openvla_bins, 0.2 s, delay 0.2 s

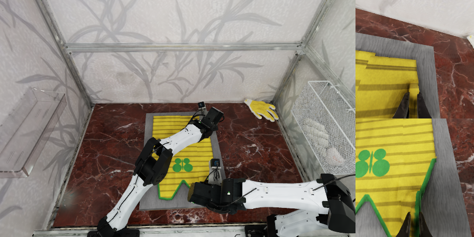R 122 258 776, -6 2 100, 100 6 6, 11. L 146 21 1017, 14 -16 98, 96 -23 -18, 11. Camera 897, 0 -65 -76

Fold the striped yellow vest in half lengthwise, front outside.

128 128 128 128 128 128 0 128 129 129 127 127 128 0
